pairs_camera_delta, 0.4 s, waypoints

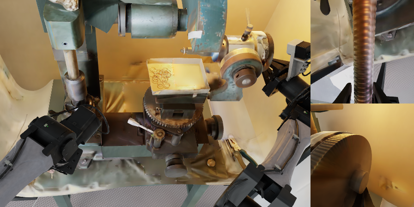R 282 -115 733, -56 -70 44, 82 -41 40, 0. L -267 146 737, -40 26 88, 86 43 26, 35. Camera 907, 11 -60 -79

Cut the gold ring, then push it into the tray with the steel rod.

R: position x=-32 y=+34 z=-53 rotation rx=+0.7 ry=-1.9 rz=-4.0 | L: grip=-1
